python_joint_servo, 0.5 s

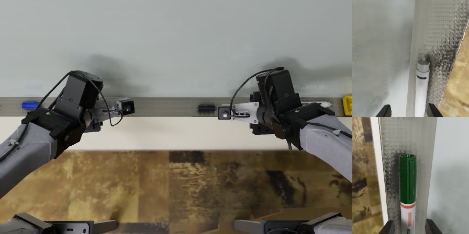R joints 21 89 45 -21 7 -73, 319 -206 32, 43 5 -90, 90 2 43, 35. L joints -25 84 44 -21 -15 64, 325 218 57, 53 5 -84, -84 -8 -54, 41. Camera 62 9 787, 29 -1 -96, 0 -100 1
right.servo_j([0.358, 1.545, 0.782, -0.358, 0.116, -1.272])
right.gripper.move(0.035)
left.servo_j([-0.429, 1.467, 0.771, -0.358, -0.262, 1.119])
left.gripper.move(0.041)

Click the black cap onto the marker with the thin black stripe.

right.servo_j([0.659, 1.523, 0.886, -0.463, 0.318, -0.997])
right.gripper.move(0.041)
